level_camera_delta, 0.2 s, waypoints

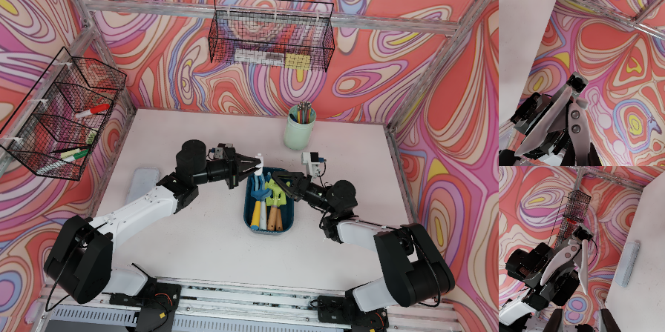R 93 672 398, -90 -10 42, 3 96 29, 29. L 32 631 415, 94 13 30, 2 -94 34, 10. Camera 901, 2 84 54, 100 -2 0

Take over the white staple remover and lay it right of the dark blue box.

R487501504500500500499 L500500500500500500490
